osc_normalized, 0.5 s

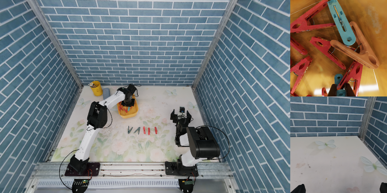R 359 -341 128, 97 -22 -13, -20 -97 11, 92. L 482 61 30, 27 -1 -96, -10 -100 -2, 11. Camera -127 -67 879, 64 -1 -77, 0 -100 1

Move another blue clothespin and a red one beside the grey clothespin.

[0.000, 0.000, 0.000, 0.000, 0.000, 0.000, -1.00, -0.143, -0.001, 0.466, -0.059, -0.086, 0.007, 1.00]
